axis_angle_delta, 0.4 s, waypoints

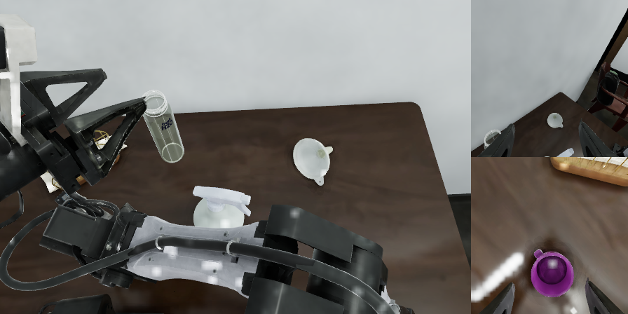R 159 232 51, 32 38 -87, 78 -62 1, 69. L 213 127 420, 70 -70 -13, -67 -71 20, 65. Camera 3 1 720, 43 2 -90, 1 -100 -1

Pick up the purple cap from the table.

right position: 0.9 0.8 -3.3; rotation: -0.91 0.38 -0.17 0.7; gripper: 7.0
left position: 0.0 0.0 0.1; rotation: 0.20 -0.93 0.31 0.2; gripper: 6.6
